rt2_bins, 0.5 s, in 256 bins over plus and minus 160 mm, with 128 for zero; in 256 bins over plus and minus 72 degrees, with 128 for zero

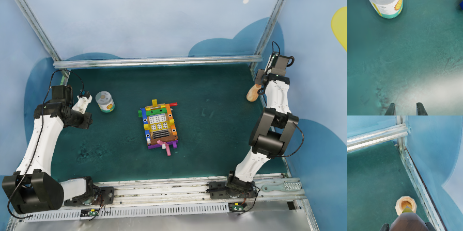R 456 -500 222, 71 -27 -65, -34 -94 1, 34. L 272 301 189, 41 -11 -91, -26 -97 0, 20. Camera -196 -40 946, 54 -3 -84, -5 -100 0

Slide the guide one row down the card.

0 134 126 115 131 135 128 192 127 128 127 128 128 128 201
